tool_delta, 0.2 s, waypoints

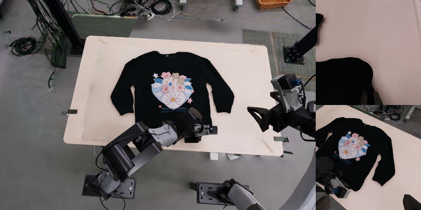R 318 535 204, -40 65 64, 85 1 52, 91. L 204 858 183, 69 72 9, -1 13 -99, 9. Camera 880, 1 94 34, 100 -1 0

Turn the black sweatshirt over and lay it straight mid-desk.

R500500500500500500501 L504505493497502504491
